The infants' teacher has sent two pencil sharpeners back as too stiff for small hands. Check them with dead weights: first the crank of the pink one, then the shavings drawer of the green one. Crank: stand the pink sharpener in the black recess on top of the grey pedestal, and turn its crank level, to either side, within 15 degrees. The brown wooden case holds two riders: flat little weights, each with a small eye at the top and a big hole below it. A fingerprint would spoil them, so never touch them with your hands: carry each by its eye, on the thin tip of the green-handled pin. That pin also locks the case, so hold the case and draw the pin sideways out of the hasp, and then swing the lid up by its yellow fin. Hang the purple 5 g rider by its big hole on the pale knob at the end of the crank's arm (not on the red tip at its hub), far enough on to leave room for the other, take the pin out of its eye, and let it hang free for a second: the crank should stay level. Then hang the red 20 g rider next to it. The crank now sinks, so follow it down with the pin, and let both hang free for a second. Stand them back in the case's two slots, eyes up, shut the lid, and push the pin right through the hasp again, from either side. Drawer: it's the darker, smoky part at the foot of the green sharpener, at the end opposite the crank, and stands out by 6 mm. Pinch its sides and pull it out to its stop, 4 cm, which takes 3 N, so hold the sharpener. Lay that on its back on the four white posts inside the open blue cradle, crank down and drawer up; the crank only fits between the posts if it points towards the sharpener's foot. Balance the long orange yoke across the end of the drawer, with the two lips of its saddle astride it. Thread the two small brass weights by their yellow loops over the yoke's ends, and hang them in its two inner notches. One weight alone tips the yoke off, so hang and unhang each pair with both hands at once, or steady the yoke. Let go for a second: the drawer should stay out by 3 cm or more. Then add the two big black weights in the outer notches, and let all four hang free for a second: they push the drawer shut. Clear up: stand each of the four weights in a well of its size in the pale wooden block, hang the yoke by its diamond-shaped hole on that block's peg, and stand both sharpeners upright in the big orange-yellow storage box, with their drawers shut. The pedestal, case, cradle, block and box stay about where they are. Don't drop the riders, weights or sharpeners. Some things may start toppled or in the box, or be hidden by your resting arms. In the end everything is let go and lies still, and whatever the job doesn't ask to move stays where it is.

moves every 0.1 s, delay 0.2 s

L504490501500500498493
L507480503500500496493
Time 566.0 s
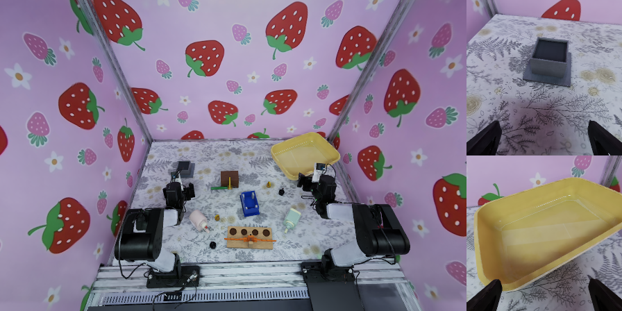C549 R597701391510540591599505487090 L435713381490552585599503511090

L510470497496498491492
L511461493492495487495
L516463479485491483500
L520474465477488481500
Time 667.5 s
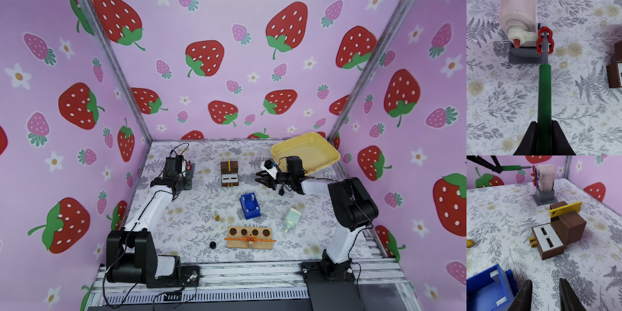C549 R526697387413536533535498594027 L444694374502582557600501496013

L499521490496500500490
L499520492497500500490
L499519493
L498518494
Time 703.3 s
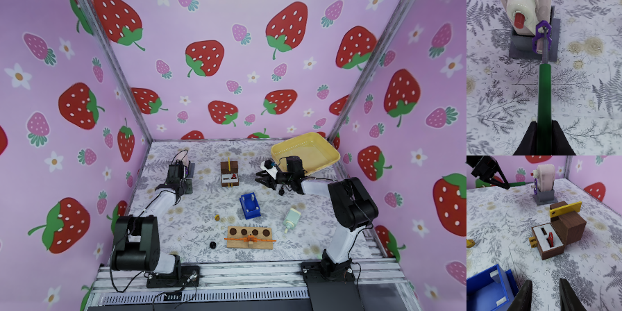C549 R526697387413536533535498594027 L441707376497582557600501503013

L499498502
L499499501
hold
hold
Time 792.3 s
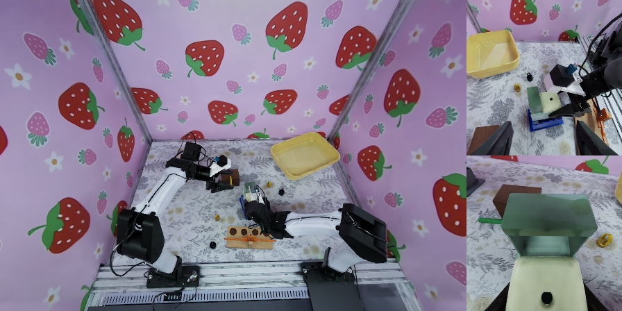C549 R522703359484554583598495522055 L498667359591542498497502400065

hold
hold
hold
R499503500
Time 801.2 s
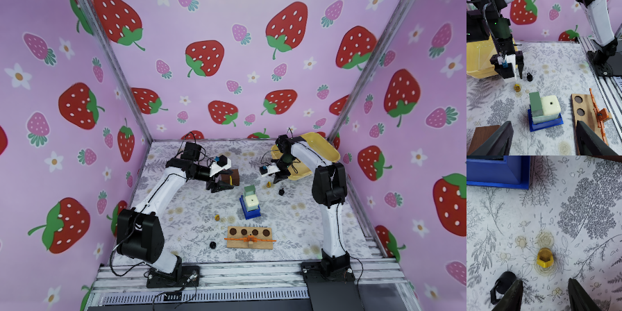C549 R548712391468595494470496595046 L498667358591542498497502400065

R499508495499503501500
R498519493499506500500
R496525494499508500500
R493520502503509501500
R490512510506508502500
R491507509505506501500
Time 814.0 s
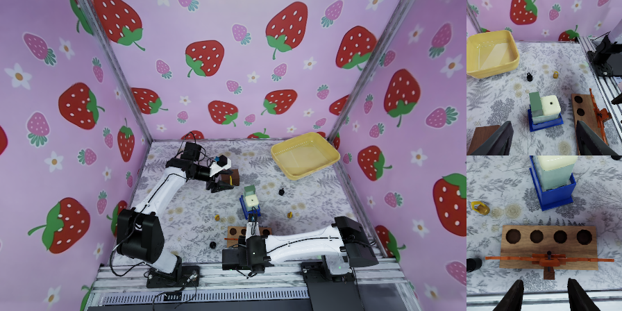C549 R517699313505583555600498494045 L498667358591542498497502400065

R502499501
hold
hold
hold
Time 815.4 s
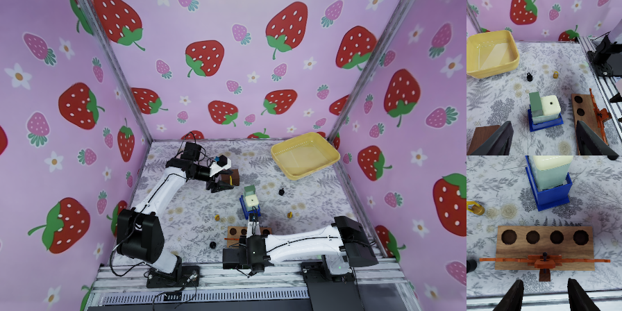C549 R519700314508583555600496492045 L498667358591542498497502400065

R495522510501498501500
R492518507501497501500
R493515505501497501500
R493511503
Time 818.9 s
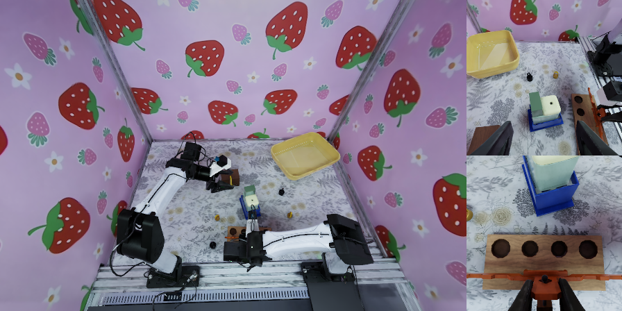C549 R519708319508583556600495493026 L498667358591542498497502400065

R498498500
R498499500
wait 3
R498498500
R498498500
R498498500
hold
hold
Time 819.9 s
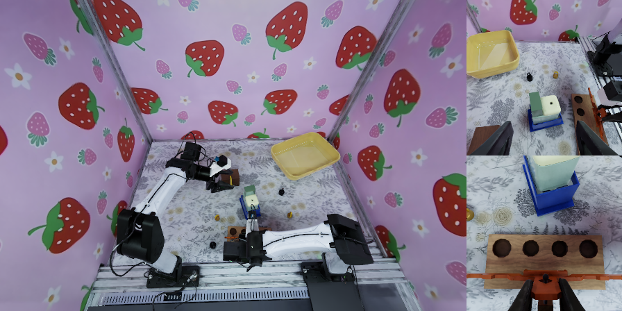C549 R519707319507583555600496493026 L498667358591542498497502400065

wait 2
R500500502
R500500505
R500500505
R500500504
hold
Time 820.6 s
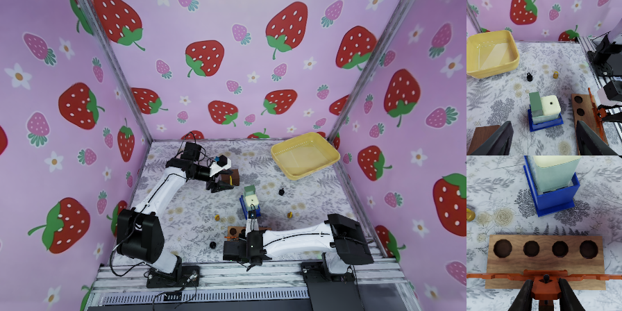C549 R519707320507583555600496493026 L498667358591542498497502400065

hold
hold
hold
R501501503
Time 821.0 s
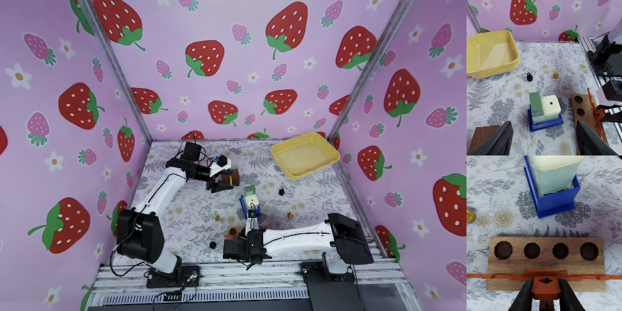C549 R518707320507583556600496493026 L498667358591542498497502400065

R501501505
R502501504
R501501502
hold
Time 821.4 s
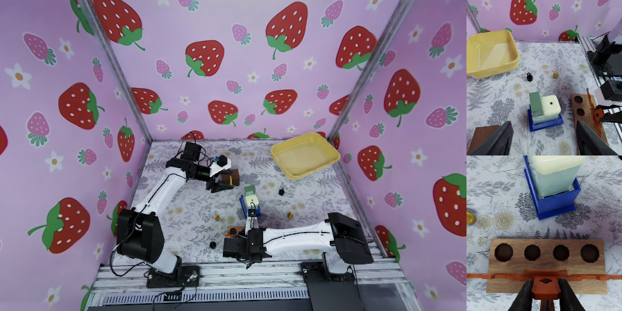C549 R518707321507583556600496493026 L498667358591542498497502400065

R502502500
R502502500
R502502500
R502502499
R502502499
R502502499
R502502500
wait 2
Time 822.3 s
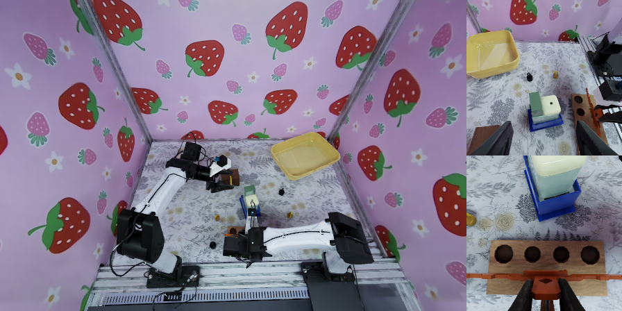C549 R518707322507583556600496493026 L498667358591542498497502400065

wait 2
R500500502
R501500505
R501500504
R500500503
hold
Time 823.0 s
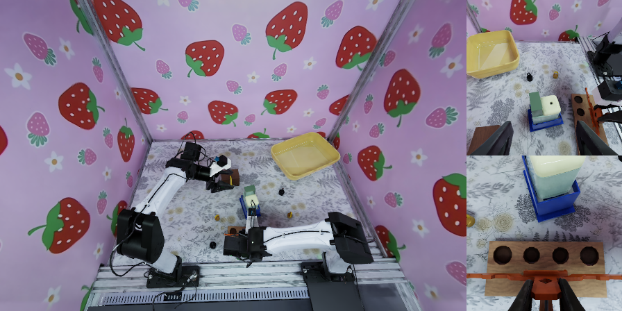C549 R519707322507583556600496493026 L498667358591542498497502400065

hold
hold
R500499506
R500500512
R501500516
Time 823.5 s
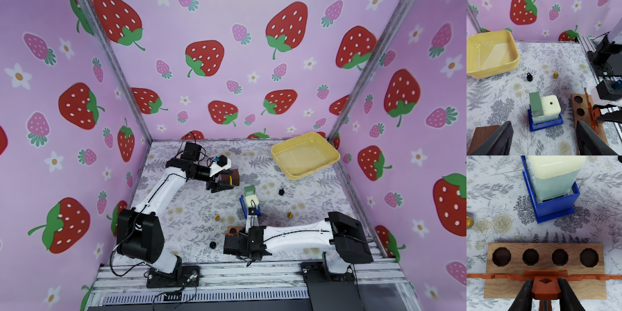C549 R519707323507583556600496493026 L498667358591542498497502400065

R500500517499500500490
R499500510
R498500505
R497500500
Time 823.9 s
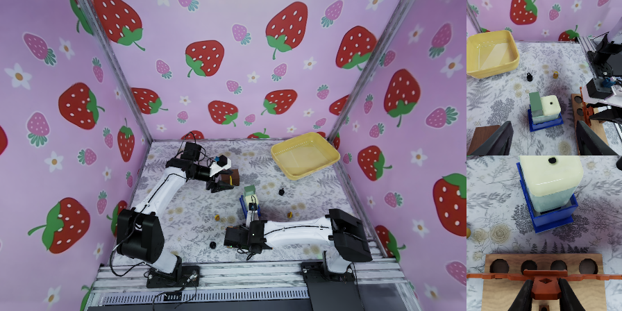C549 R520707328508583555600495492026 L498667358591542498497502400065

R497500499
R497500499
R498500499
R498499500
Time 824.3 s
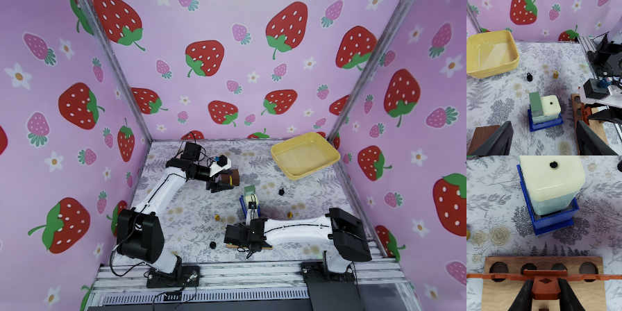C549 R520708329508583555600495493026 L498667358591542498497502400065

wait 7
R496488502500499501490 L498496497
R493477503500498503490 L496493495
R495460508501495502490 L491483487
R502448511501493501490 L486474481
R507439520500491498490 L482467477
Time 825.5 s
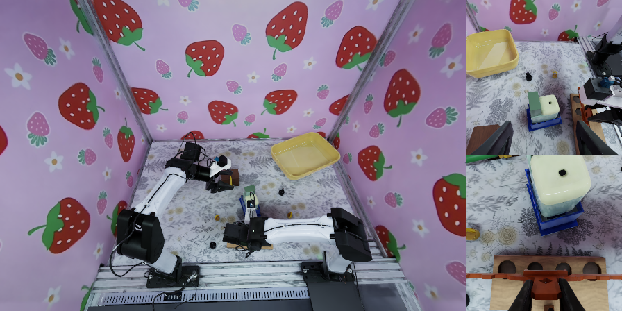C549 R517704329505583555600498494026 L498667357590543497497501400065

R510435527500489496490 L481464475
R509450540499487492490 L486473478
R508466548497485489490 L490482483
R506483555497484489490 L495491488498502499500
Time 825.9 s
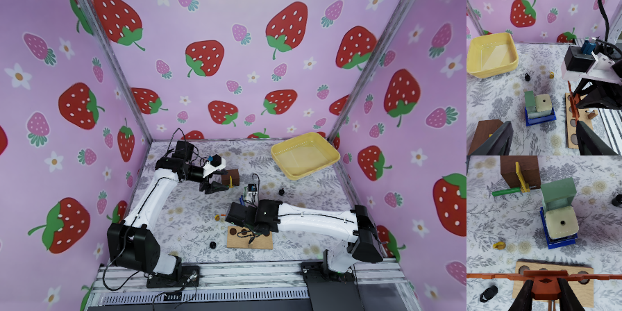C549 R516683338497582557600503500026 L493658352590543500498503400065

R501494558497483491490 L497495493
R500511549497483493490 L499495496
R499521540497484495490 L499494498
R495525526498486498490 L499493499
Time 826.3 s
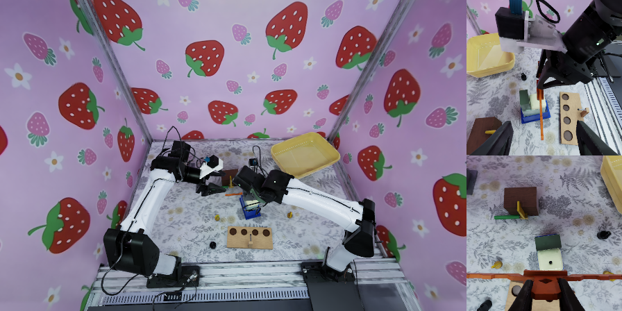C549 R520673357497583556600497509026 L491656349590544498497501400065

R491529517499489499490 L499493499
R489526509499492500490 L500494500
R488520506500495501490 L500497500
R489514506500497502490
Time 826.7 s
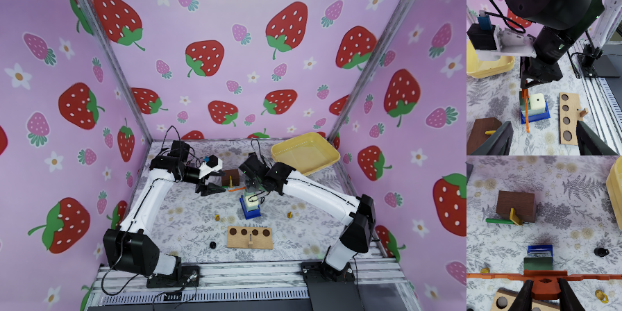C549 R522677366494584554598494520026 L491655349590543498497502400065

R492512505
R494512504
R495512503
R496513502
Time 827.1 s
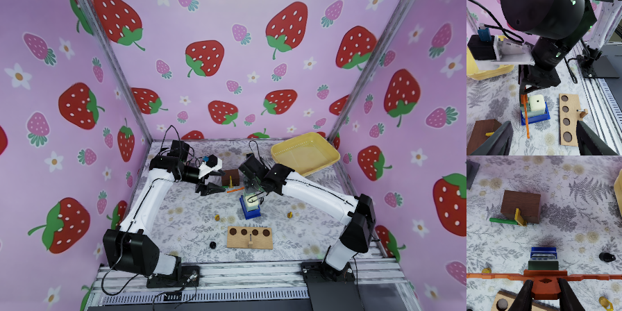C549 R520678366491583555597496523026 L491655348591542498496502400065

R496513502
R497512502
R498508502
R499503501
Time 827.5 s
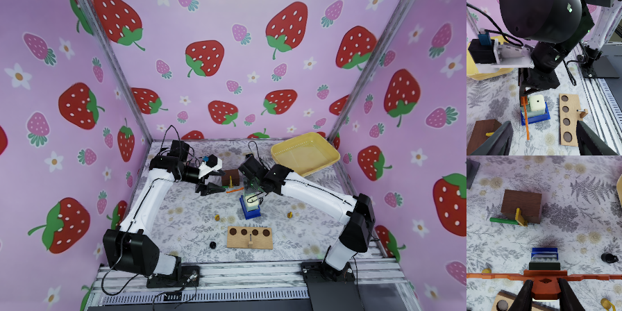C549 R520680367491584554597496523026 L491654348591542498496502400065

hold
hold
hold
hold
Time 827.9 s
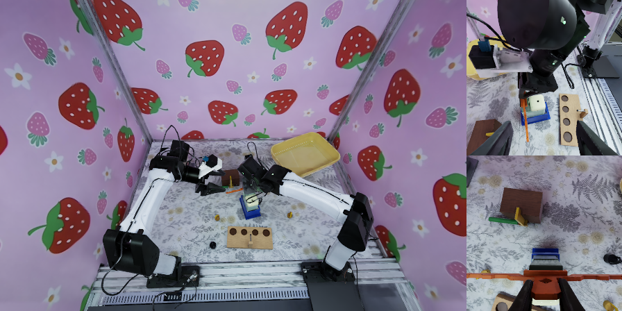C549 R519682367491584554597496523026 L491654348591542498496502400065

R500501499
R500503499
R500503499
hold
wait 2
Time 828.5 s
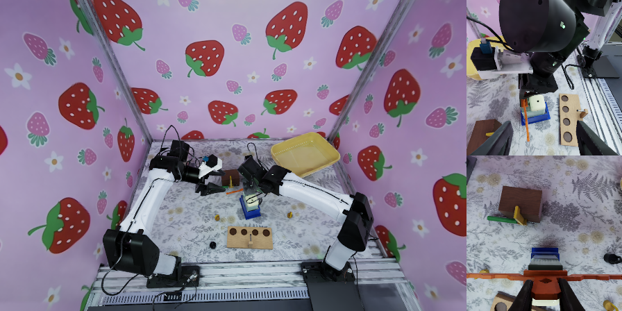C549 R519683367491584553597496523026 L491654348591542498496502400065

hold
R500501500
R500504500
R500503500
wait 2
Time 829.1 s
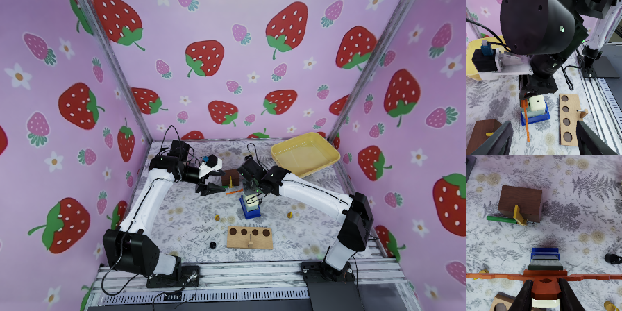C549 R519684367491584553597496523026 L491654348591542498496502400065

hold
hold
R500500500501501500519
R500500500501501500519
R500500500501501500513
